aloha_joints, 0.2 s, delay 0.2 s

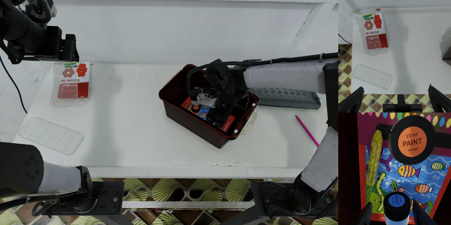R joints 36 105 67 -46 -3 -25, 272 -98 37, 5 11 -99, 88 -47 -1, 55. L joints 12 76 99 -86 6 12, 267 350 321, 48 0 -88, -2 -100 -1, 92. Camera -130 75 654, 58 -1 -82, 0 -100 2
[0.201, 1.325, 1.728, -1.494, 0.106, 0.202, 1.00, 0.634, 1.841, 1.176, -0.808, -0.051, -0.436, 0.60]

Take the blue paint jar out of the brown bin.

[0.201, 1.325, 1.728, -1.494, 0.106, 0.202, 1.00, 0.625, 1.840, 1.169, -0.801, -0.052, -0.446, 0.20]
